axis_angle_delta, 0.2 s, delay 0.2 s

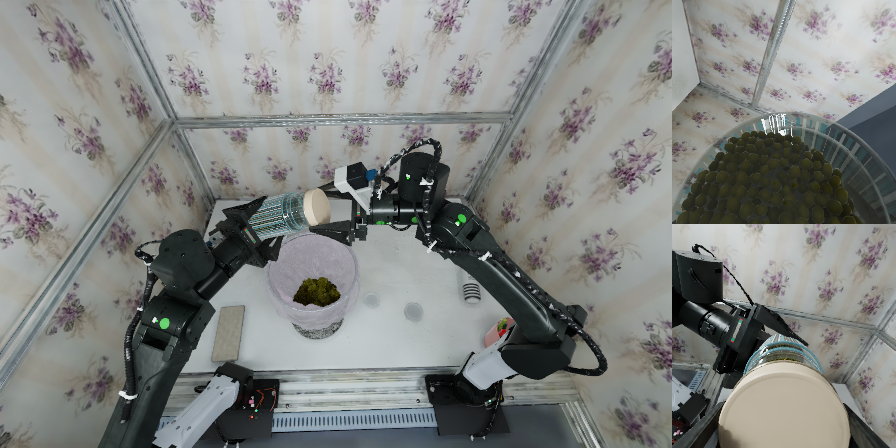R 222 75 507, 10 99 -8, 97 -8 22, 75. L 242 177 465, 85 -53 -3, 26 37 89, 76. Camera -127 53 878, 64 -2 -77, -2 -100 0

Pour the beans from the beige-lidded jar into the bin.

right position: 0.5 -4.8 -2.0; rotation: -0.79 0.61 -0.07 9.2; gripper: 5.9
left position: -0.2 0.7 0.2; rotation: 0.71 -0.70 -0.08 10.1; gripper: 5.9
